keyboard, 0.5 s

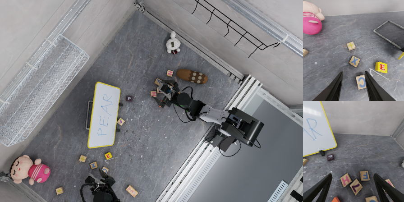R 36 1121 144, -79 38 48, 52 1 85, 93. L -267 1146 -277, -55 63 54, 69 -1 72, 51. Camera 1210, 0 100 8, 100 0 0

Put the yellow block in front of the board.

L> d26 w36 k4 e8 l3 x1
